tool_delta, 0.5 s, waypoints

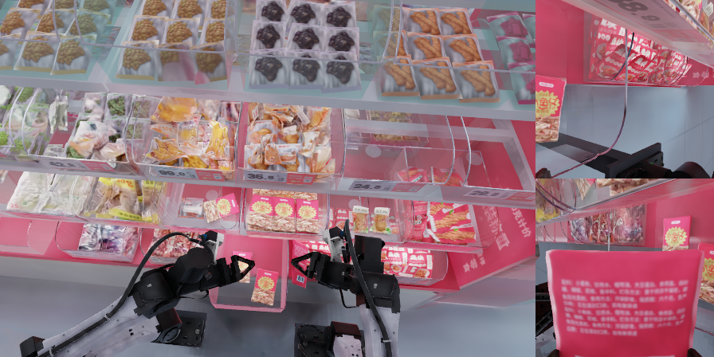R 112 747 239, -73 58 37, 62 78 0, 68. L -57 797 247, 74 55 38, 61 -79 -3, 91. Camera 1065, 2 82 57, 100 -2 0

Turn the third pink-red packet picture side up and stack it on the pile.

R484459541541494530498 L514530495465487477501
